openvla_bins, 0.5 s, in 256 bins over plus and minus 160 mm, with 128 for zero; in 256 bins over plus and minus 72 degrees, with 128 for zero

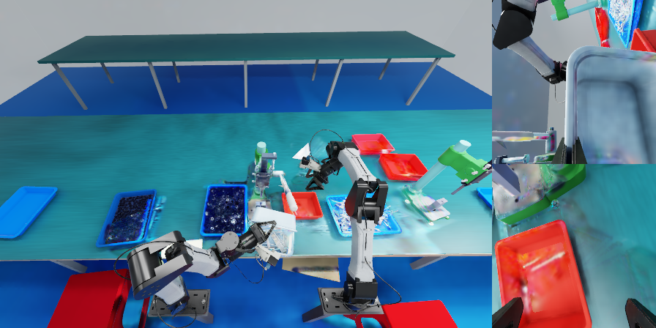R 300 87 934, -58 56 59, 25 -57 78, 92. L 99 220 711, 84 -45 30, -6 46 88, 6. Camera 876, -1 -68 -74

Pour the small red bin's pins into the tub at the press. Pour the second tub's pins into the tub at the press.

129 128 128 128 128 128 254 128 128 128 128 128 128 0
